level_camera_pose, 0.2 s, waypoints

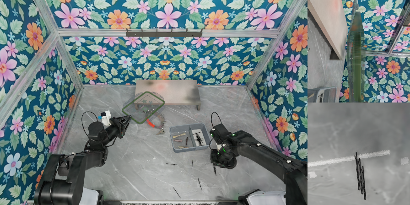R 299 830 299, 0 100 -1, 98 0 -18, 28. L -115 703 475, 64 10 77, 6 -99 9, 11. Camera 886, 0 78 63, 100 0 0
R575707325500600499598500482028 L471676369564510577506401509011

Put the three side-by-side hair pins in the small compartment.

R575708324500600498598500482029 L471676369563510577506401509000
